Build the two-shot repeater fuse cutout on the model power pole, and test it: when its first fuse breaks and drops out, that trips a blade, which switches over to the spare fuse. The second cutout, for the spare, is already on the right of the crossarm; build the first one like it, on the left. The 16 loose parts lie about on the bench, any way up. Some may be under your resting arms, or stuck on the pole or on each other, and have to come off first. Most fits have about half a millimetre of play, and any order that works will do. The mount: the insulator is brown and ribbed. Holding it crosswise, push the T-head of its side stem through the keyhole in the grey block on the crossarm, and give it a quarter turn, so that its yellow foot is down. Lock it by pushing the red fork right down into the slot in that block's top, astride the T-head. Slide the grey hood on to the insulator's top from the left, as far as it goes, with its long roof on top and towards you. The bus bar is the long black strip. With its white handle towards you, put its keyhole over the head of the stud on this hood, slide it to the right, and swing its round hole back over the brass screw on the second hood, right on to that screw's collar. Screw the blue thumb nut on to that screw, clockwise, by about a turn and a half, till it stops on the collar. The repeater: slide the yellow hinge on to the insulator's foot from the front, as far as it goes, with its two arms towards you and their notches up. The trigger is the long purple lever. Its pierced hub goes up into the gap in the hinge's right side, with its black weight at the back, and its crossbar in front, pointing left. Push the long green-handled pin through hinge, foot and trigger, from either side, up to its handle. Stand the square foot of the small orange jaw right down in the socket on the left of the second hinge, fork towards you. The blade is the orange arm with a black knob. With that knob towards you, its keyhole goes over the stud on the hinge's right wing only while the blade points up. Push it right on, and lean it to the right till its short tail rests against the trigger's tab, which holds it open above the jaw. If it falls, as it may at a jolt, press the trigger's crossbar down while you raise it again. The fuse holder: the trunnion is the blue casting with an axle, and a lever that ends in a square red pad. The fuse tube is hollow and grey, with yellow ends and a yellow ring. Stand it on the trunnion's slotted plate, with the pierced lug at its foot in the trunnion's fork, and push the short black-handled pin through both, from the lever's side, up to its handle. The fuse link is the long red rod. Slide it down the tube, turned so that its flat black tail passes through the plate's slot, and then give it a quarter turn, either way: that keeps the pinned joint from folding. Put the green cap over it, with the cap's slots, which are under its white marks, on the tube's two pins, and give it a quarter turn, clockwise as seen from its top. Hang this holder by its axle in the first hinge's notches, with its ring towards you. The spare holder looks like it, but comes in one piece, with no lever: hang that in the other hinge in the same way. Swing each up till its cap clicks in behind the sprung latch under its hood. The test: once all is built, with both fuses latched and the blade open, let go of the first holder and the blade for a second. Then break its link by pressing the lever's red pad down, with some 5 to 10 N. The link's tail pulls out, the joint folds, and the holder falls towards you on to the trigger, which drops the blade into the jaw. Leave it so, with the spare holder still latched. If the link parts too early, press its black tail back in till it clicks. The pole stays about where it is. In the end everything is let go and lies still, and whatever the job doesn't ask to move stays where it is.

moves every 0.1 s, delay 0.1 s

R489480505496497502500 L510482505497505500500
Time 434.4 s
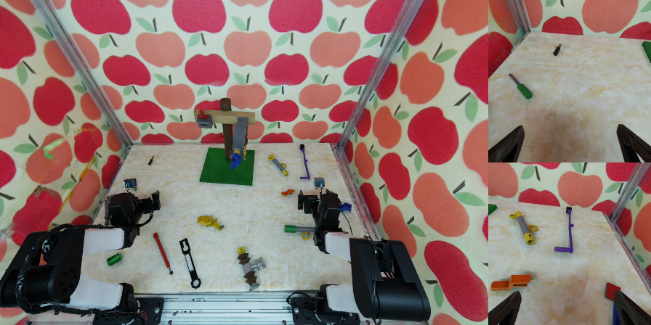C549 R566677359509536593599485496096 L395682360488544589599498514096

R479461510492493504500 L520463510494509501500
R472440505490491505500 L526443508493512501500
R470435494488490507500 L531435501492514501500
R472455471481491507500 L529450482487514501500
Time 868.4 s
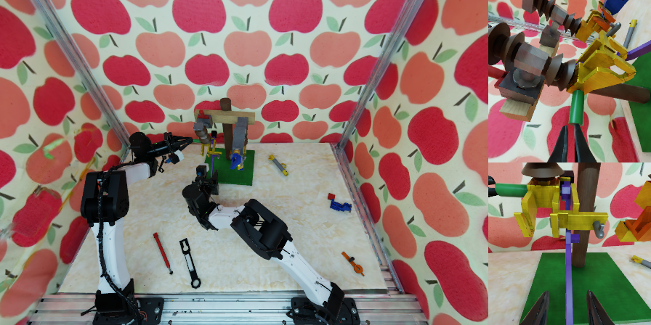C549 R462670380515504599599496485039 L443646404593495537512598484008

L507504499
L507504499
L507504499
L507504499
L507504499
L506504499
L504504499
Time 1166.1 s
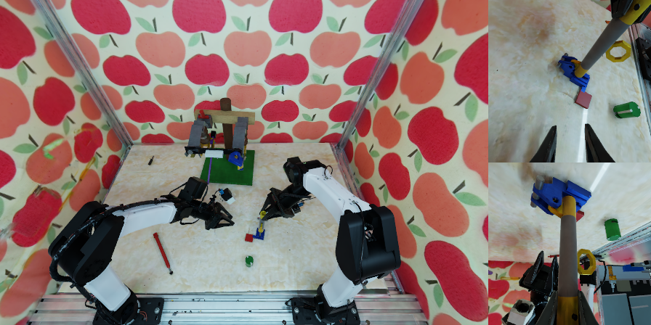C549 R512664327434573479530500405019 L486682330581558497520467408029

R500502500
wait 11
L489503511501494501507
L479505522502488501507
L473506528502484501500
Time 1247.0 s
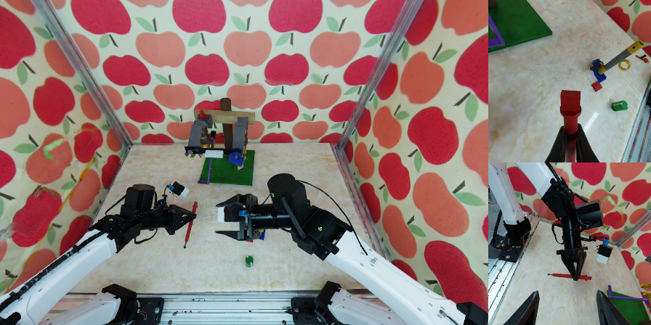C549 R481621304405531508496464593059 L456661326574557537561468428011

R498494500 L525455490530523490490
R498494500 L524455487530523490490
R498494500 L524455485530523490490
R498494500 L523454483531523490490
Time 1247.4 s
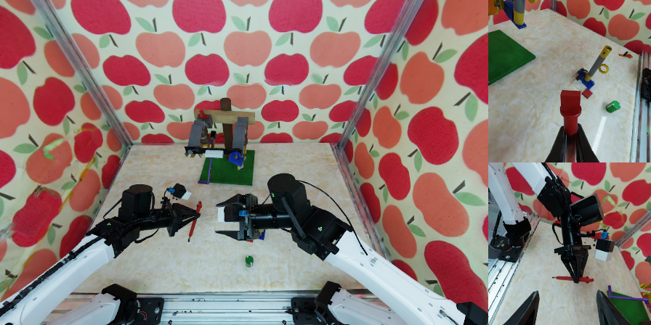C549 R481621304405531508496464593059 L460654323583545534545482413011

R498494500 L521454482531523490490
R498495500 L519456479531522490490
R498498500 L518456478531522490490
L515463482524517491490
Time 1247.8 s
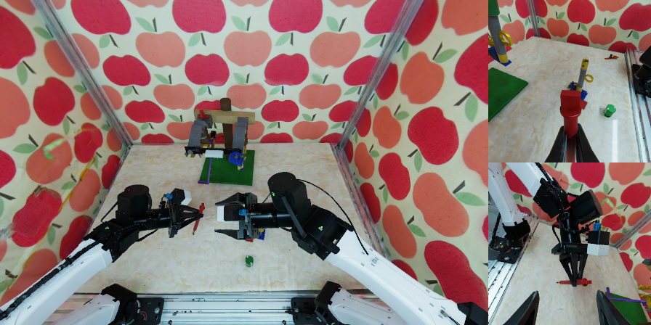C549 R481619304405530508496463593059 L465646319590533528529501404011

L513465482523516492490
L511467482522515492490
L510468481522515493490
L509471484518513493490
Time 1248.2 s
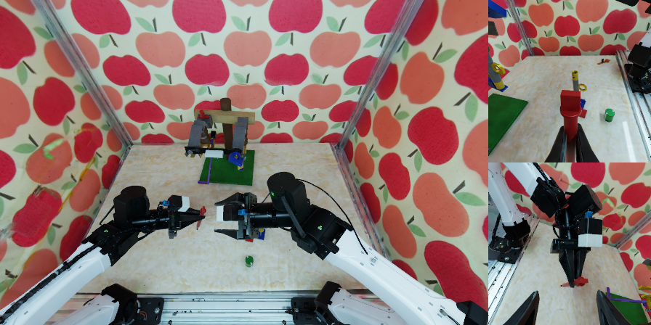C549 R481620304405530508496463593059 L467642316594526523519515403011

L508473484517512494490
L508475485516511494490
L507475484516511494490
L507475484515510494490
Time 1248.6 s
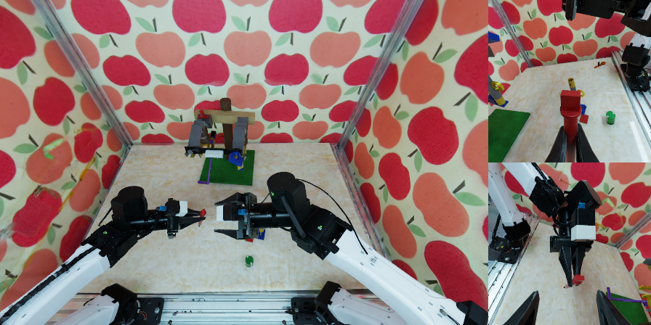C549 R481620304405530508496464593059 L468639314596522519514524404011

L506475484515510494490
L506476484514510494490
L505478487512509495490
L505481489510507496490
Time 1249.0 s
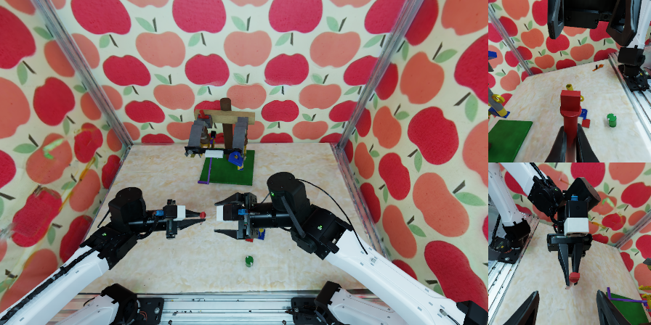C549 R481620304405530508496464593059 L469637312597518516510531405011

L504482490508506496490
L504482491507506496490
L504482491507505496490
L504482491507505496490
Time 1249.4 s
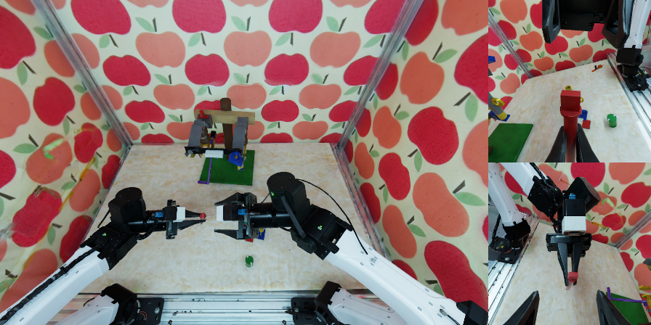C549 R481620304405530508496464593059 L469637312597518515509532406011

L504483491507505496490
L503483492507505496490
L503483492507505496490
L503483492506505496490
L503484492506505497490
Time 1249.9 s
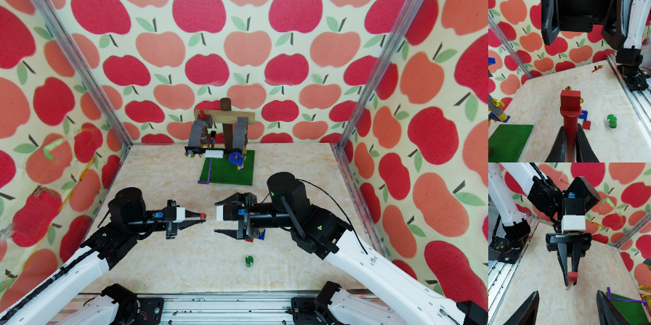C549 R481620304405530508496464593059 L469636312597518515509533406011

L503484492506505497490
L503484492506504497490
L503484492506504496490
L503484492506504496490
L503484492506504497490
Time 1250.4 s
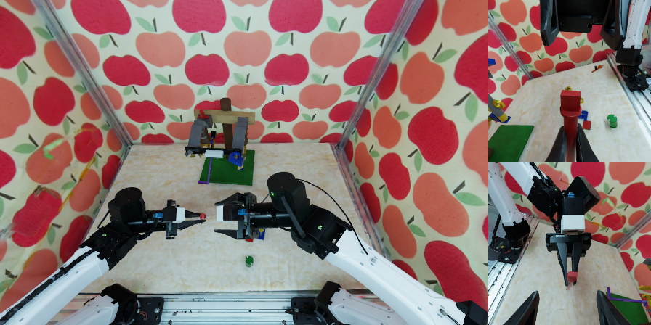C549 R481620304405530508496464593059 L469637312597517515509533406011

L503484493505504497490
L503483493505504497490
L503483493505504497490
L504483493505505497490
L504483494505505497490
L504483494505505497490
L504483494505504497490
L503482494505504497490
L503482493505504497490
L503482493505504497490
L503482493505504497490
L503482494505504497490
L503482494505504496490
L503482494505504497490
L503483494506504497490
L503483494506504497490
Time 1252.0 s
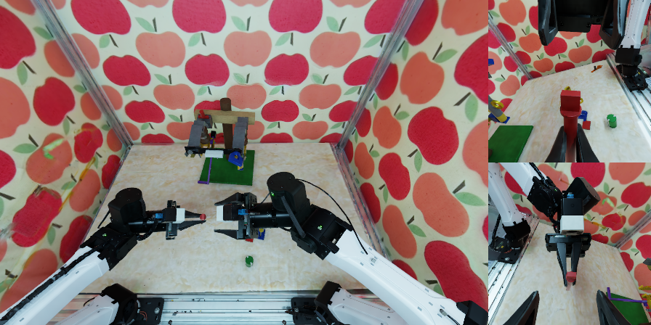C549 R481620304405530508496464593059 L469637311597517514508533406011

L503483494505504497490
L503483495505504497490
L503483495505504497490
L503483495505504497490
L503483495505503497490
L503483495505503497490
L503483496505503497490
L503483496505503497490
L503483496505503497490
L503483496505503497490
L503483496505503497490
L503483496505503497490
L502485496505503497490
L501489497504502498490
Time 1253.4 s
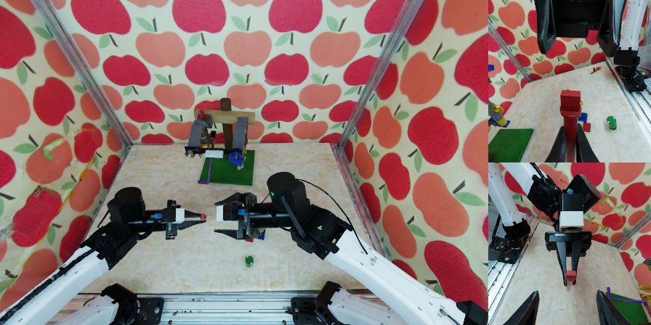C549 R481620304405530508496464593059 L470635311598516513507535407011

L500494498502501498490
L500496499
L500497499
hold
